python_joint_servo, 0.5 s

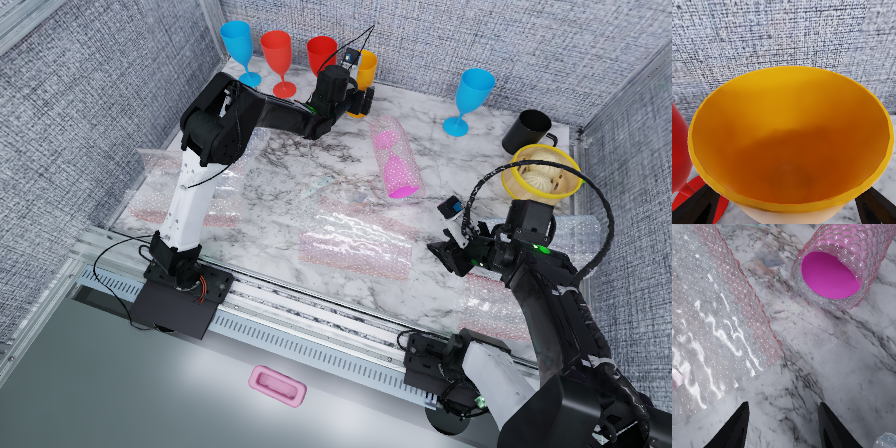R joints -2 61 30 -33 -36 -52, 227 -214 87, 37 57 -74, 85 -53 1, 50. L joints -23 135 88 30 -16 -3, 609 88 107, 95 -12 -28, -14 -99 -3, 92. Camera -91 -80 710, 41 13 -90, 30 -95 0
right.servo_j([-0.028, 1.070, 0.523, -0.582, -0.623, -0.900])
right.gripper.move(0.050)
left.servo_j([-0.410, 2.360, 1.544, 0.517, -0.274, -0.047])
left.gripper.move(0.092)

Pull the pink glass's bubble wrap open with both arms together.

right.servo_j([0.122, 1.084, 0.414, -0.063, -0.433, -0.383])
left.servo_j([-0.449, 2.130, 1.299, 0.650, -0.318, -0.054])
left.gripper.move(0.093)
